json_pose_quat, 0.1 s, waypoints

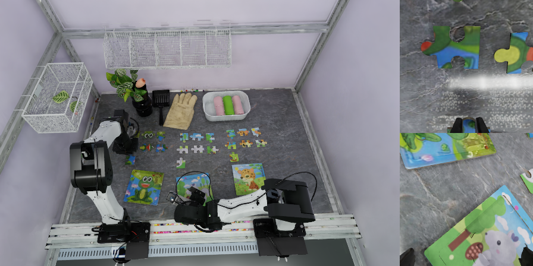R 107 71 54, 54 45 -71, 81 -50 30, 91. L 337 321 45, 2 1 -100, -4 -100 -1, 12. Camera -144 12 970, 53 -1 -85, -3 -100 0
{"right": {"position": [0.107, 0.071, 0.054], "rotation": [0.047, -0.781, -0.496, -0.376], "gripper": 0.091}, "left": {"position": [0.337, 0.321, 0.045], "rotation": [0.004, -1.000, 0.020, -0.009], "gripper": 0.012}}

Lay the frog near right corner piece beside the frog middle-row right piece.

{"right": {"position": [0.112, 0.083, 0.082], "rotation": [0.085, -0.775, -0.473, -0.411], "gripper": 0.092}, "left": {"position": [0.352, 0.336, 0.030], "rotation": [0.002, -0.999, 0.046, 0.004], "gripper": 0.000}}
